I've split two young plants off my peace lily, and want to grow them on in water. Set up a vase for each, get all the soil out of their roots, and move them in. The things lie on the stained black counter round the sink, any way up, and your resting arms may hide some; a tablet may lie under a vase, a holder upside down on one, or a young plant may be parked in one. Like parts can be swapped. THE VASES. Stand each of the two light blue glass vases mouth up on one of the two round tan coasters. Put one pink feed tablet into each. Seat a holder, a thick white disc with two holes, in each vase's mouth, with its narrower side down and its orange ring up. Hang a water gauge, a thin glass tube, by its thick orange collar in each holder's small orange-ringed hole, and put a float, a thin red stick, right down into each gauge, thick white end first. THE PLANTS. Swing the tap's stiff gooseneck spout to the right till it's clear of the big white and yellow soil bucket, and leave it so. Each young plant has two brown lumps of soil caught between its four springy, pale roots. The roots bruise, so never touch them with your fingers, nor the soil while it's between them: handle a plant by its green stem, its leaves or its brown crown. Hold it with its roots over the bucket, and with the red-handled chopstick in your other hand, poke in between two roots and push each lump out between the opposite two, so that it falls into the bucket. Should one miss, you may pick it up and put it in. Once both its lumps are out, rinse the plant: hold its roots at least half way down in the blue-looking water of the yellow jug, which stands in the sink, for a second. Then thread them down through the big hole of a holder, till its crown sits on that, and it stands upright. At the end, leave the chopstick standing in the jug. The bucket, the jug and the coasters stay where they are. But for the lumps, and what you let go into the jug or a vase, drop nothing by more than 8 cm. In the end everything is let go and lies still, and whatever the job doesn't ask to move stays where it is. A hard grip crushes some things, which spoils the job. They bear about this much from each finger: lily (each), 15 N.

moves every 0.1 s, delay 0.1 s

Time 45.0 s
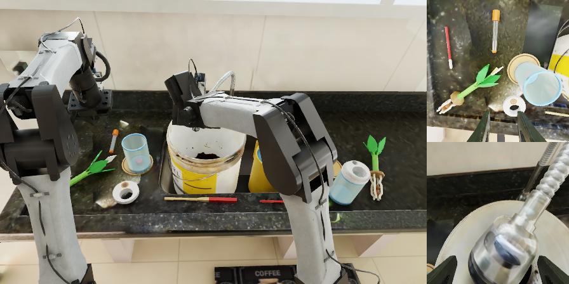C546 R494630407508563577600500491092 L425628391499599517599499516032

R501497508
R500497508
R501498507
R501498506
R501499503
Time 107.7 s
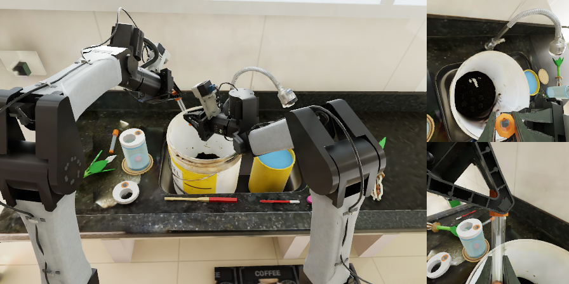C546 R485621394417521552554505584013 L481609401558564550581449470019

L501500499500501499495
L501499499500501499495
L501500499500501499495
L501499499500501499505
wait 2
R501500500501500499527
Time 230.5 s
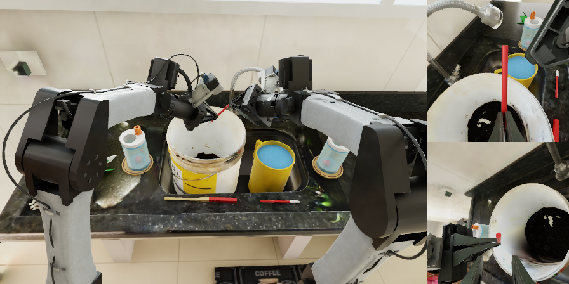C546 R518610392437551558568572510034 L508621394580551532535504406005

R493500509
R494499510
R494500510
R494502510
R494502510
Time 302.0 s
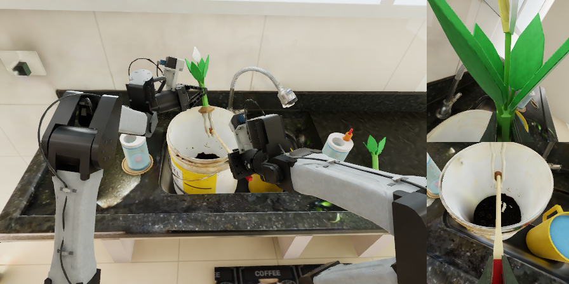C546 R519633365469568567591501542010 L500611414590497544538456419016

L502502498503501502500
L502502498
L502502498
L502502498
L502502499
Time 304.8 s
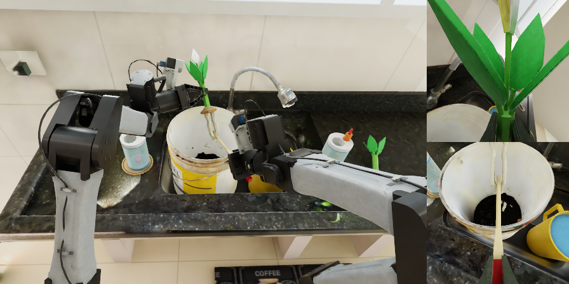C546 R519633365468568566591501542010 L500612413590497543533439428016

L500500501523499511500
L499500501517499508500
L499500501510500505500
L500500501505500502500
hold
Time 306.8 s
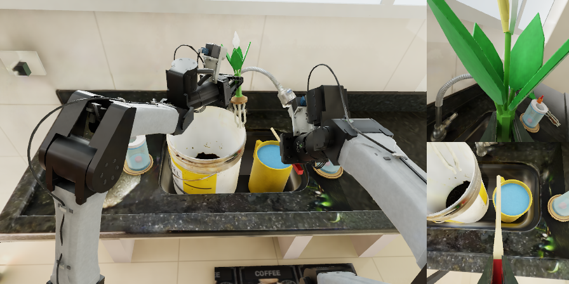C546 R553618360494580560600504506010 L526597407579501561559474424016

R538469503502513502490 L528496499506477506500
R539472503501513502490 L524498502506476506500
R538475503501512501490 L523504505506476506500
R538477503500511501490 L524514507506477506500
R539478502500511500490 L525529508504477507500
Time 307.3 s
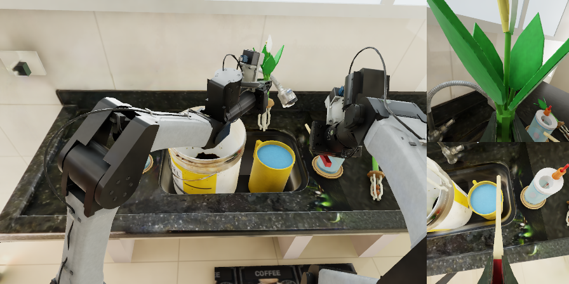C546 R569612359505583556599505485010 L542594400566499575574485435016

R526481504502507500490 L514533510501481506500
R527483503502508500490 L512535509501482506500
R531484502500509500490 L515531508503483505500
R540484502500512500490 L519536507503482505500
R529485503501509499490 L516535504501486505500
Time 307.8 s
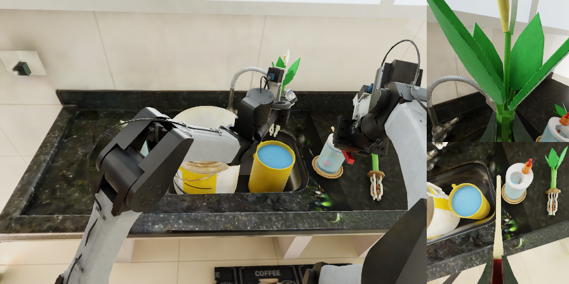C546 R583609358512586550595505470010 L553602400551497586585492449016

R531488502501509499490 L513540503500487505500
R536490500500511499490 L511538505501487504500
R544491499499513499490 L512542505502487504500
R545493499498514498490 L507549505500489504500
R546493500498514498490 L504551503499492504500
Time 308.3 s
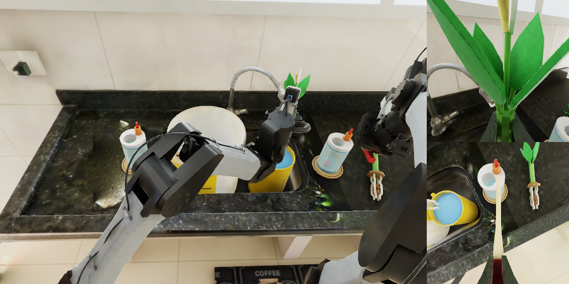C546 R597610357517588544589505455010 L560613399541496591591497459016

R546494499498515497490 L499548505499494503500
R532493499500511497490 L497548506499495502500
R518491500501506497490 L498548505498496502500
R510487502503504497490 L499547505498497502500
R508487503503503498490 L499536504498497502500
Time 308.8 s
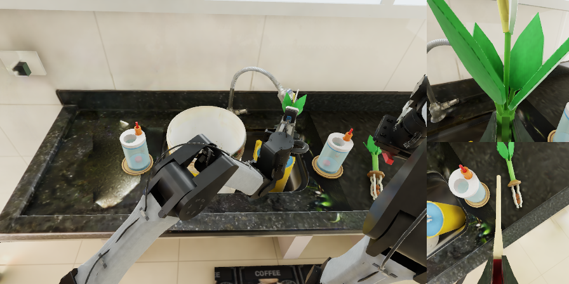C546 R608612356522590537583502445010 L561628399538496593593499462016

R508488502503503498490 L499530504499498501500
R508488503503503498490 L498527503
R506491502502502498490 L499528503
R503495501 L499532503498498503500
R502498500 L499529503498498502500
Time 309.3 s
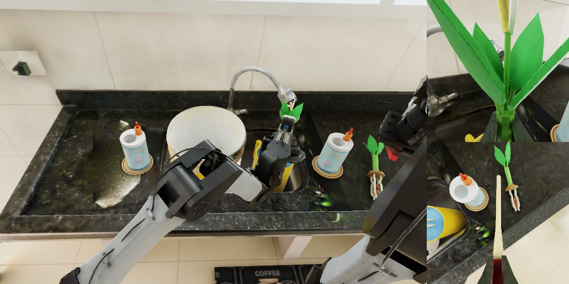C546 R610609357525589539582502443010 L561635399537496593593499463016

L498526503498498502500
L498524503
L498525503
L498524503
L498523503
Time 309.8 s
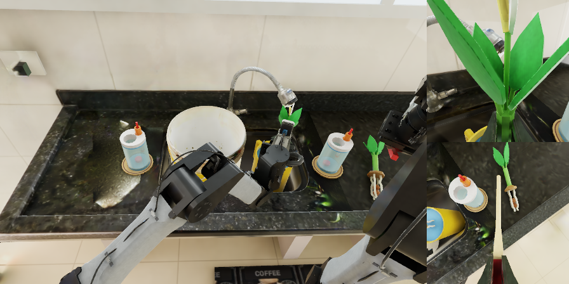C546 R610609357525589539582501443010 L561639399537497593593500463016

L498520503
L498517503
L498516503
L498517503
L497515502
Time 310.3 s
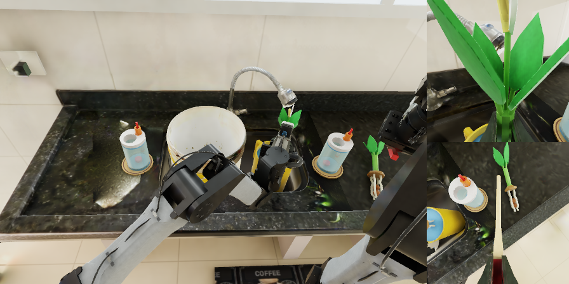C546 R610609357525589539582501443010 L561641399537497593593500463016

L498510501
L499502501
hold
hold
hold
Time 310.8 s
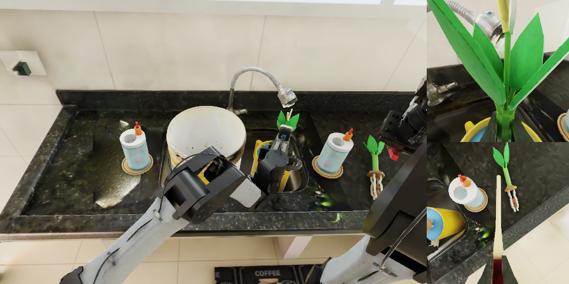C546 R610609357525589539582501443010 L561644399536498593593501464016

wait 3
L500480500
L500461500
L499440500
L499415499503500496500
L498423498504500494500
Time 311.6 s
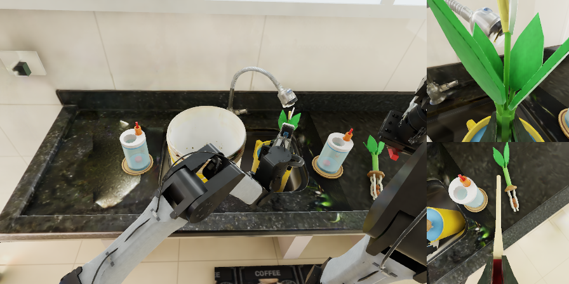C546 R610609357525589539582501443010 L561641400536503593593503464016

L492429496504500495500
L486439496
L473438489500501500500
L462428484501502498500
L452424483502503497500
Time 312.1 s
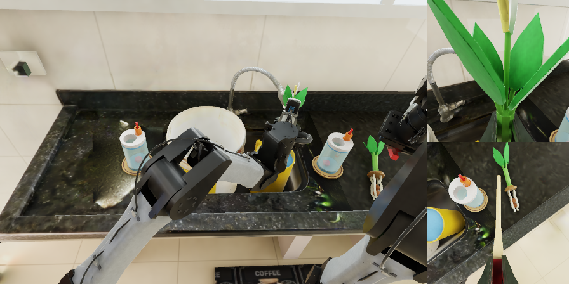C546 R610609357525589539582501443010 L558618398536501593593502464016

L450427483502504497500
L450436481501505498500
L452442479501506499500
L452446478501506499500
L450447478501507499500
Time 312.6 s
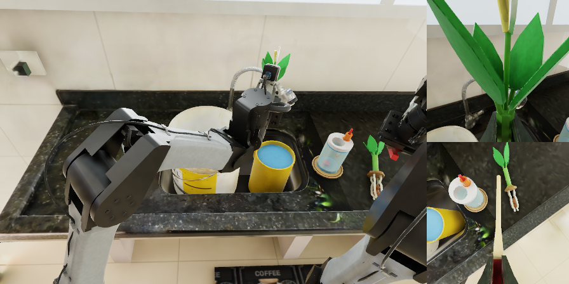C546 R610609357525589539582501443010 L538593392537499593593501463016

L446451478501507499500
L444455478501508499500
L448470482501508499500
L454484485501509499500
L459498487499510500500
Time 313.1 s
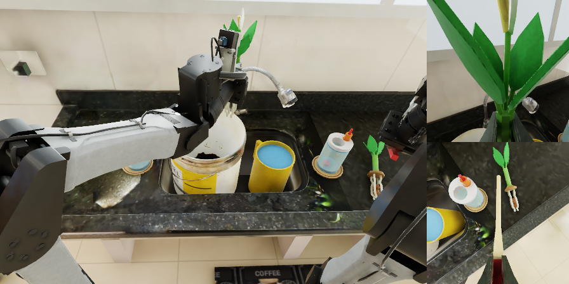C546 R610609357525589539582501443010 L515574388540496592592501460016

L475505488498509501500
L476507489499509500500
L472510489499509500500
L461512492499508500500
L473505491500508499500
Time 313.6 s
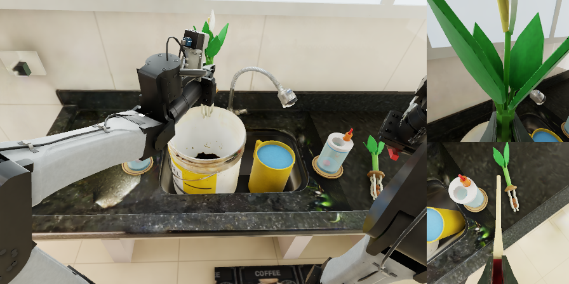C546 R610609357525589539582501443010 L500577388545499589589501455016

L477506490501509499500
L475511490501510499500
L467518493500509499500
L477514492500508499500
L480514491500509499500
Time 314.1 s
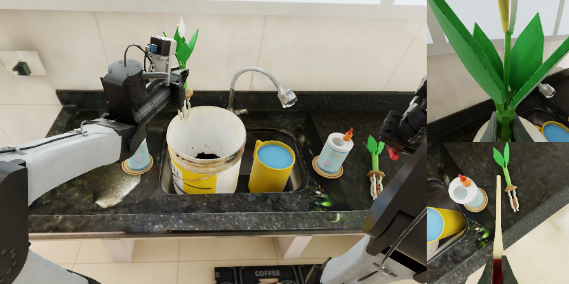C546 R610609357525589539582501443010 L486582390548498588588501452016

L478518493499509500500
L469525496498509500500
L480524495497508500500
L481526495496509500500
L477525494496509500500
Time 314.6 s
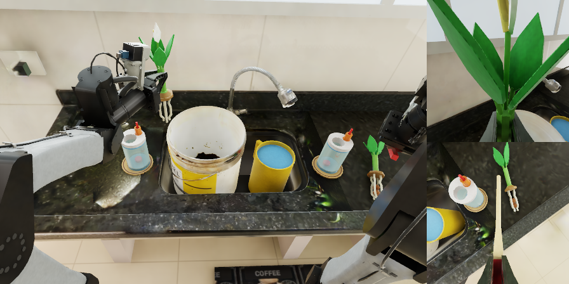C546 R610609357525589539582501443010 L474585391552495585585502448016

L467525496496508500500
L478523494496508500500
L479521493496509500500
L475518492497510500500
L466518494497509500500
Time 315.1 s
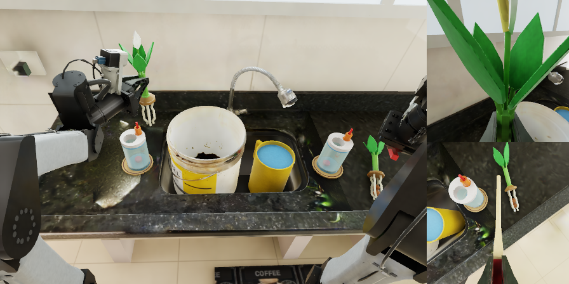C546 R610609357525589539582501443010 L460590393556496583583502444016

L478512493497508499500
L482508494499509499500
L483502495501509500500
L478504497500507500500
L482505496499507500500
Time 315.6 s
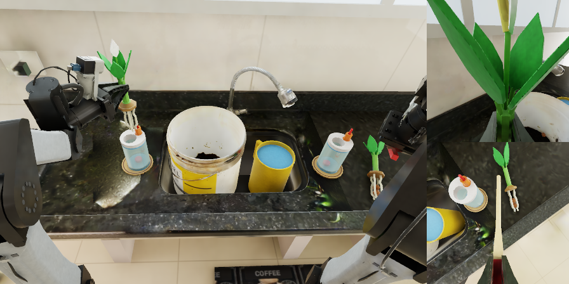C546 R610609357525589539582501443010 L447596393559498580580501441016

L489502495500506500500
L497503496501505500500
L502505498500505499500
L504507499499504499500
L504508499499503499500
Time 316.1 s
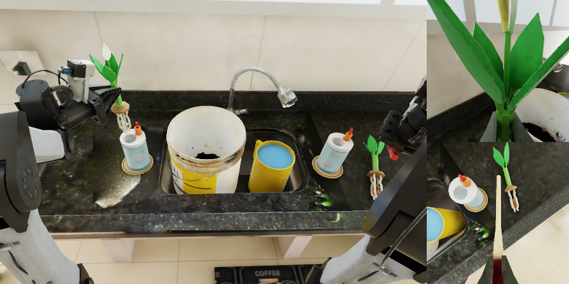C546 R610609357525589539582501443010 L443599394562498578578501438016

L504505499
L505507499
L505508499
L504506498
L505504497
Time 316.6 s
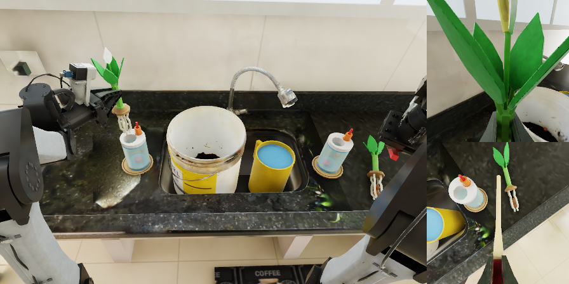C546 R610609357525589539582501443010 L443601395563498578578501437016

L505503497
L505503497
L504503497
L504503497
L504503497
L504503497
L503503497
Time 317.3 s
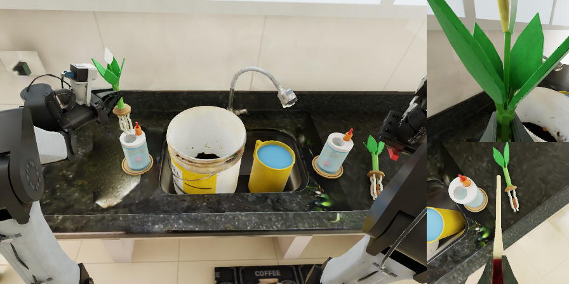C546 R610609357525589539582501443010 L444601395563497578578501437016

L502503497
L501503498
L500501498
hold
hold
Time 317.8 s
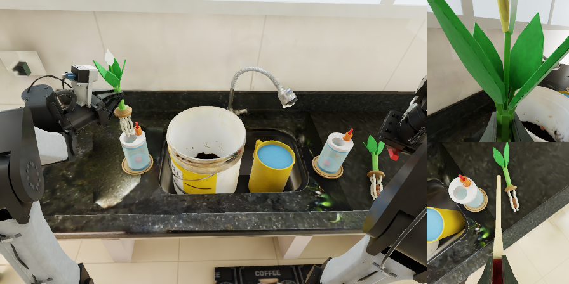C546 R610609357525589539582501443010 L444602394564498577577500436016

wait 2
L499505500
L499512500
L498519500
L497526500
L496528498499500498500
L495528497501500497500
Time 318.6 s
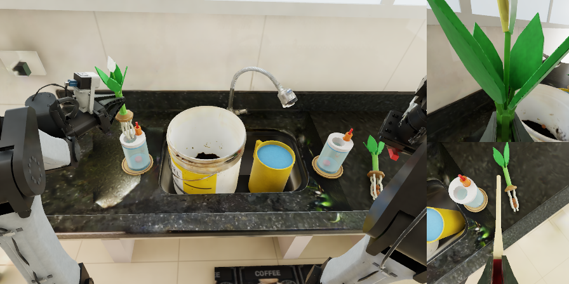C546 R610609357525589539582501443010 L445606393564496576577502436016

L493530496500499495500
L491532496499499494500
L491529498497499494500
L493527500496499495500
L495522502496499497500
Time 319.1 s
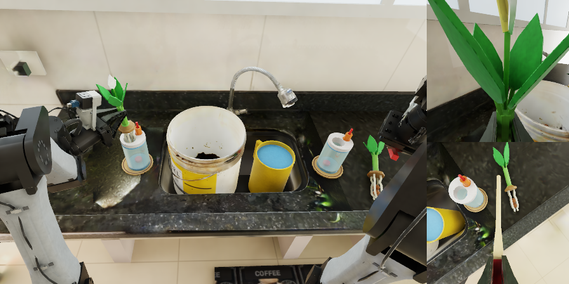C546 R610609357525589539582501443010 L444616391565490575576504435016

L497520502497499498500
L498519504496499500500
L499518505496499501500
L500515505496499502500
L499512504497499501500
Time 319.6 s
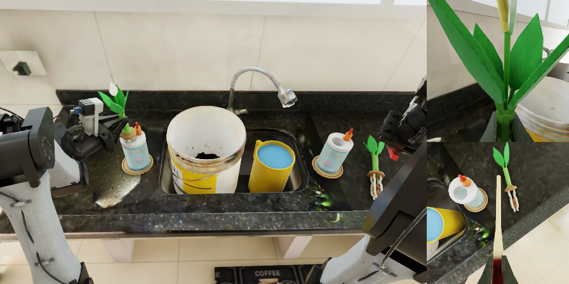C546 R610609357525589539582501443010 L444622392565492576576500435016

L499511505498499502500
L500512506497499502500
L501514507496499503500
L502512507497499503500
L501506506500499503500
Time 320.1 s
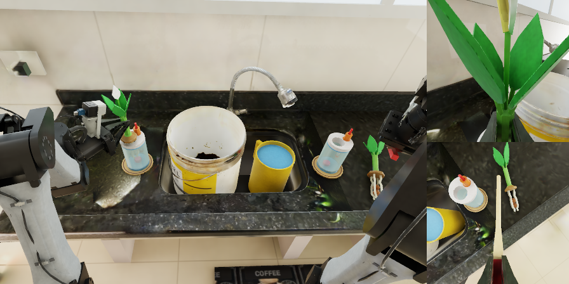C546 R610609357525589539582501443010 L444626393564497577577498436016

L501502505
L501502505
L500502505
L500502505
L500502505
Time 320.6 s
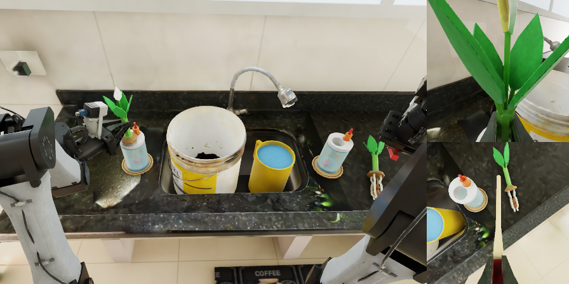C546 R610609357525589539582501443010 L444626393564498577577499436016

L500501505
L500501504
L500500503
L499500502
L499499502
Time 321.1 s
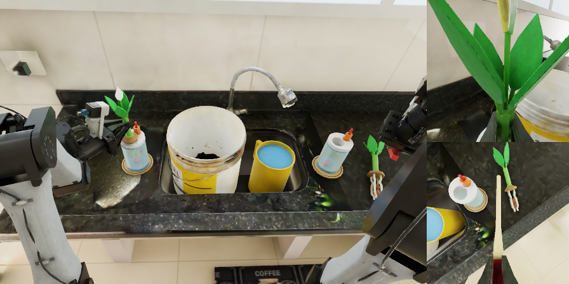C546 R610609357525589539582501443010 L445627393565498576576500435016

hold
hold
hold
hold
L499500500500500500514
L499500500500500500512
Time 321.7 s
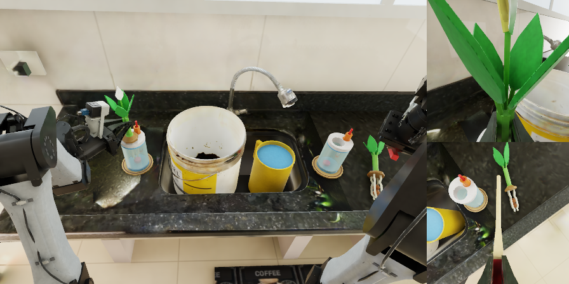C546 R610609357525589539582501443010 L445627394564498576576500436019

L499500500500500500505
L500501499
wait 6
R485502502503501505490 L494500493496500502505
R470503505505501509490 L489499486493500505505
R457504505507502513490 L485490481495500508500
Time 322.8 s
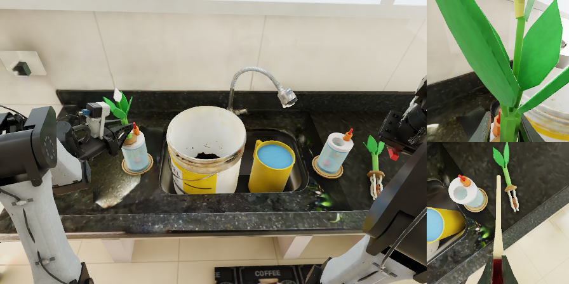C546 R610609357525589539582503442010 L444631394564503577577494436031

R460503504507501512490 L487477482504501510500
R458502504508503513490 L490475478503502510500
R455504504508503515490 L493481472496502509500
R448506505509503517490 L491477468495502510500
R462504503507503513490 L493474478503503511500
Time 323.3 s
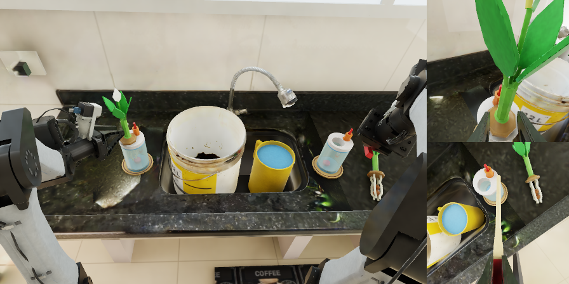C546 R596610359513588546579518442010 L439630386562521576578486439032

R461503502507504514490 L501476476506503506500
R457504503508504515490 L508480471502501499500
R449506503509503517490 L513482460497500492500
R462504501506503514490 L510486470497500493500
R462505500505503515490 L511489470495499490500
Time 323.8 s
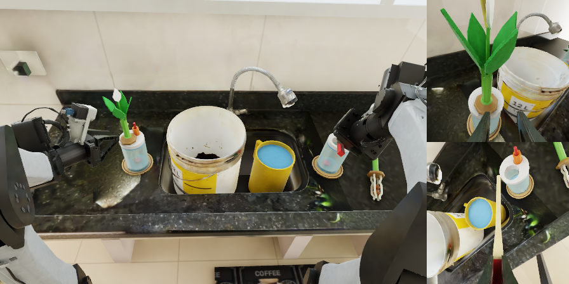C546 R581610362502584555573536442010 L440625376561524575579487440032

R458506502506503516490 L513491467493498488500
R449507502507503518490 L516491460490498486500
R462505499505503514490 L511490471494499489500
R463505498504504515490 L510491474494499489500
R460506500505504515490 L512493471492498487500
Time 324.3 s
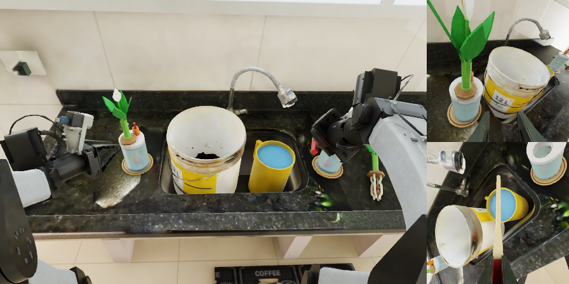C546 R567611364491578562565552445010 L444623365562525575578472445032

R452507500506504517490 L515492466491498485500
R466507497503504514490 L511491476495499489500
R467508496503504514490 L510493478493499488500
R463508499504504515490 L511495477491498487500
R455509498505504517490 L513494473491498486500
